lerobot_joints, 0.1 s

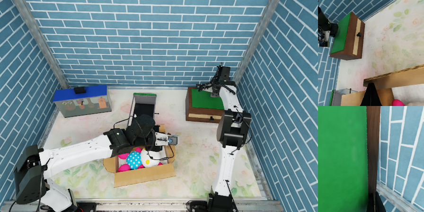R joints -9 133 123 -36 -3 -93, 615 -396 142, 68 -7 -73, 73 -6 68, 0. L joints -58 91 71 -15 2 47, 245 -101 216, 39 -73 -56, -81 1 -58, 0. Camera -132 -48 875, 64 -2 -77, -1 -100 2
{"right_j1.pos": -8.9, "right_j2.pos": 133.3, "right_j3.pos": 123.2, "right_j4.pos": -36.0, "right_j5.pos": -2.6, "right_j6.pos": -92.7, "right_grip.pos": 0, "left_j1.pos": -58.0, "left_j2.pos": 90.8, "left_j3.pos": 71.0, "left_j4.pos": -14.6, "left_j5.pos": 2.3, "left_j6.pos": 47.2, "left_grip.pos": 0}

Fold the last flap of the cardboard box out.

{"right_j1.pos": -8.9, "right_j2.pos": 133.3, "right_j3.pos": 123.2, "right_j4.pos": -36.0, "right_j5.pos": -2.6, "right_j6.pos": -92.7, "right_grip.pos": 0, "left_j1.pos": -58.8, "left_j2.pos": 93.1, "left_j3.pos": 73.2, "left_j4.pos": -15.2, "left_j5.pos": 0.8, "left_j6.pos": 46.4, "left_grip.pos": 0}
